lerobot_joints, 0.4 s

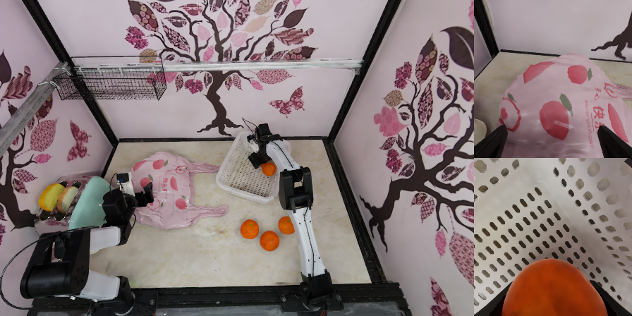R joints 11 152 136 -53 0 -21, 581 -184 30, 36 8 -93, 50 -86 12, 74. L joints 4 85 21 45 5 -3, 387 324 128, 95 0 -32, 2 -100 6, 94. Camera -120 -63 913, 63 -1 -77, -2 -100 -1
{"right_j1.pos": 10.9, "right_j2.pos": 151.7, "right_j3.pos": 136.3, "right_j4.pos": -53.2, "right_j5.pos": 0.1, "right_j6.pos": -20.5, "right_grip.pos": 78, "left_j1.pos": 4.5, "left_j2.pos": 85.1, "left_j3.pos": 21.2, "left_j4.pos": 45.4, "left_j5.pos": 4.6, "left_j6.pos": -2.8, "left_grip.pos": 100}

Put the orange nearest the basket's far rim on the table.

{"right_j1.pos": 10.8, "right_j2.pos": 152.6, "right_j3.pos": 137.7, "right_j4.pos": -52.7, "right_j5.pos": 0.2, "right_j6.pos": -20.6, "right_grip.pos": 27, "left_j1.pos": 4.5, "left_j2.pos": 85.1, "left_j3.pos": 21.2, "left_j4.pos": 45.4, "left_j5.pos": 4.6, "left_j6.pos": -2.8, "left_grip.pos": 100}
